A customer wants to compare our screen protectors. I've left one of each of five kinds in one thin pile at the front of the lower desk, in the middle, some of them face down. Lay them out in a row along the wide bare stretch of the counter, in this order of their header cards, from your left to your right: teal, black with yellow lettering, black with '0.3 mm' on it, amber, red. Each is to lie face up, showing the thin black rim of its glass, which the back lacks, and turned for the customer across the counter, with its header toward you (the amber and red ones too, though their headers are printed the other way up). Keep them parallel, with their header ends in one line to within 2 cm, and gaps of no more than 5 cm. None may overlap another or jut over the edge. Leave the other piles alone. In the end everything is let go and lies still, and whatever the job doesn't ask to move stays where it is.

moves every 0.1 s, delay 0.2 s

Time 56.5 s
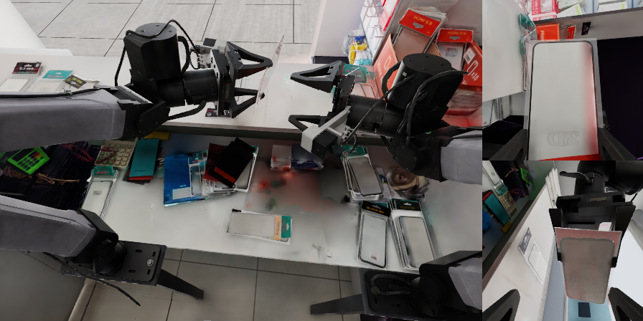C557 R519581339411512544495402517091 L507575348595518527520402496070

R504535490486514492500 L487504515506494520500
R505536492486515490500 L488506517505493522500
R505533493487514491500 L489507516504494521500
R505536494486514490500 L493510518503494522500
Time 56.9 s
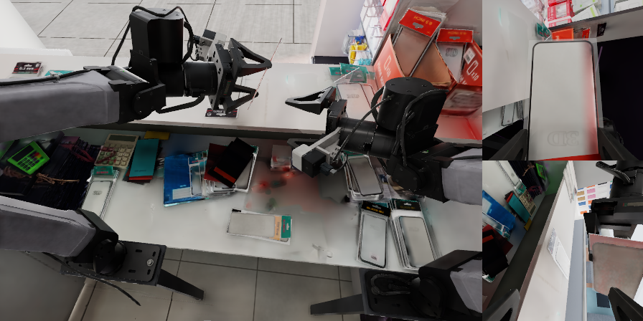C557 R519591334416525548490406531091 L506576351591529530533406492070

R506539494486514490500 L497517519501494525500
R505534495488513491500 L498518517499494523500
R504538495487514491500 L501516516500494524500
R502541496485515490500 L503516515500495526500
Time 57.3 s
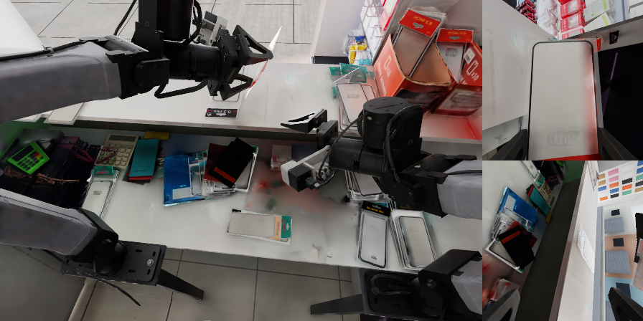C557 R518603329424540551484413546091 L506575357583542537548413489070

R502538498486513491500 L503514513500495523500
R502539498486514490500 L503516513500495524500
R499539499487515490500 L503519511499495526500
R497535499489514492500 L504516511499495524500
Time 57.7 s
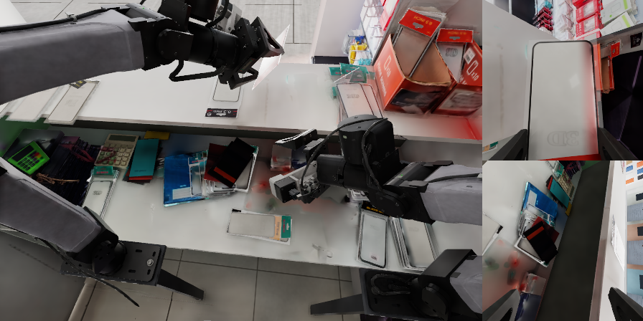C557 R517614326433555550481422560091 L510576363574555540563423489070

R495533501489515492500 L505518509500495525500
R492530505490517493500 L504520507501495526500
R489526506492516494500 L504519506501496525500
R487526507492516493500 L505521505502496526500
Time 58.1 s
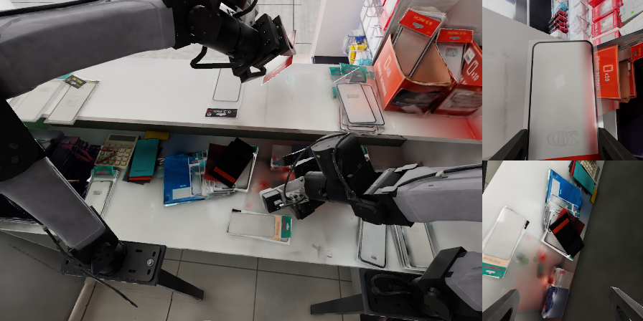C557 R516629321444570545479436574091 L516579367562566543575435490070

R487528508491517493500 L505523504502495528500
R488524508493515494500 L502521503502495526500
R489528507491516492500 L502525500503496527500
R489531505489516491500 L500528498504496530500
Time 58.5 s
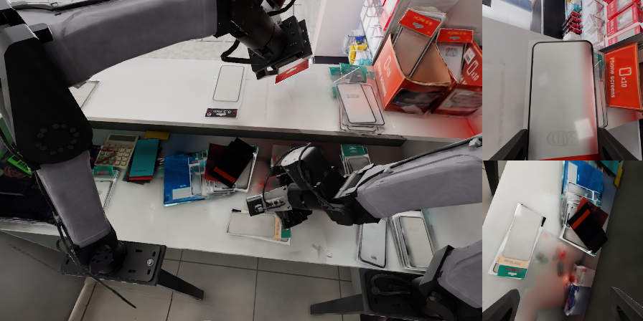C557 R512640319456580541483448584091 L525582370549574546586449489070

R490525506491514492500 L496523498504496526500
R493527503489514491500 L497529495506497528500
R494531501486515489500 L495534493507497530500
R493533501485515488500 L498539494508498530500
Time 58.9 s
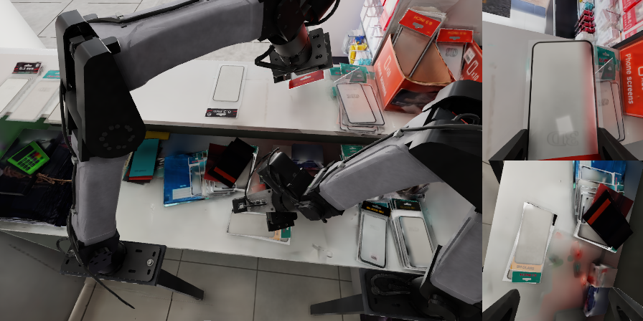C557 R508650319467588535489460591091 L532588370536579550593465488070

R496532500484514488500 L497546492508499530500
R501527497486512489500 L491543492508498528500
R501531495484513488500 L485539496507498522500
R501538493482514487500 L482535499507498517500
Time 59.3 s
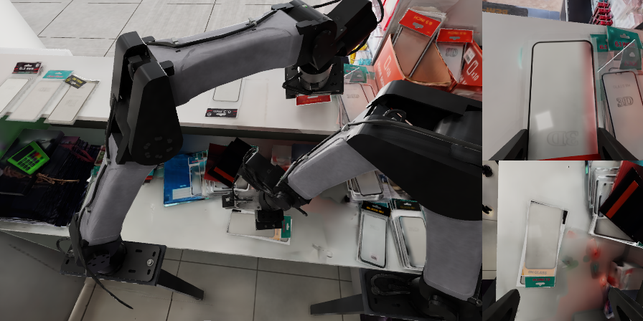C557 R504659320479594525498474597091 L538600367520581555598485486070

R502544491482514487500 L482523501505498513500
R505543488483512489500 L485512503505498510500
R508537486486510490500 L487506501503498508500
R506530488488508492500 L486506501502498508500
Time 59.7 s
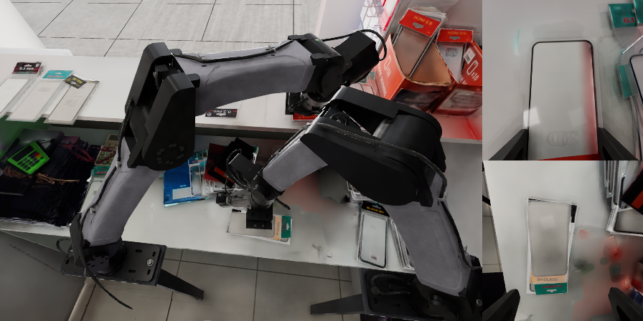C557 R502671321490599514509487599091 L537610366512580559599496485070

R504520492491505494500 L486506500502498508500
R503517494494503495500 L486506499502499508500
R504516494495502496500 L487506499501499508500
R505517494496502496500 L490505497499499506500
